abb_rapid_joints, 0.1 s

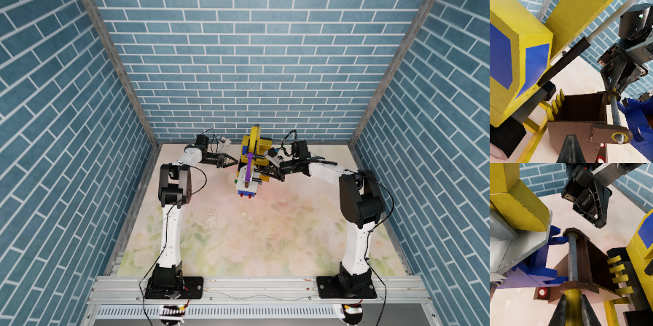R joints 17 117 82 -13 -55 -37, 429 -31 144, 12 89 -44, 98 -18 -9, 15. L joints -5 144 117 -41 78 28, 503 97 124, -1 -98 -19, -77 -12 63, 0. Camera -130 62 874, 64 -1 -77, 0 -100 1
T_ROB_R: MoveAbsJ [17.2,117.4,82.5,-13.5,-54.6,-37.3], vmax, fine, tool0;
T_ROB_R: g_MoveTo 15.4;
T_ROB_L: MoveAbsJ [-4.8,144.0,116.9,-41.1,77.8,28.1], vmax, fine, tool0;
T_ROB_L: g_MoveTo 0.0;

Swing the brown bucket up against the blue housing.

T_ROB_R: MoveAbsJ [17.5,115.0,79.9,-11.2,-54.5,-36.2], vmax, fine, tool0;
T_ROB_R: g_MoveTo 0.0;
T_ROB_L: MoveAbsJ [-4.8,144.0,117.0,-41.1,77.7,28.0], vmax, fine, tool0;
